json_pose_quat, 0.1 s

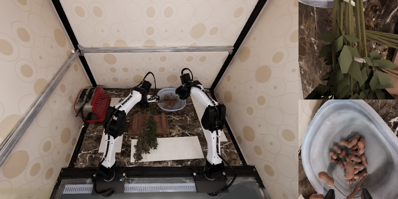R 539 -183 146, 45 13 -88, -69 -59 -43, 34. L 478 93 130, 40 -8 -91, -92 -9 -39, 71. Camera -127 67 896, 64 -1 -77, -1 -100 0
{"right": {"position": [0.539, -0.183, 0.146], "rotation": [0.160, -0.872, 0.426, -0.179], "gripper": 0.034}, "left": {"position": [0.478, 0.093, 0.130], "rotation": [0.106, -0.718, 0.665, -0.178], "gripper": 0.071}}

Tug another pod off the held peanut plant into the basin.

{"right": {"position": [0.544, -0.182, 0.133], "rotation": [0.161, -0.873, 0.427, -0.173], "gripper": 0.035}, "left": {"position": [0.478, 0.093, 0.128], "rotation": [0.104, -0.719, 0.664, -0.176], "gripper": 0.031}}
